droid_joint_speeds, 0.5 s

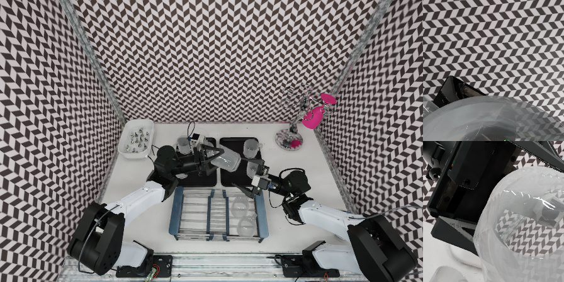R joints 27 75 25 61 -44 -29, 254 -42 264, 31 94 13, 74 -33 59, 91. L joints -25 80 44 45 54 -90, 289 24 303, 18 -98 8, -11 7 99, 73. Camera -112 52 887, 63 0 -78, 0 -100 0

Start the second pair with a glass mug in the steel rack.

[0.06, 0.10, 0.08, 0.00, 0.04, -0.02, 0.00, 0.00, 0.00, 0.00, 0.00, 0.00, 0.00, 0.65]
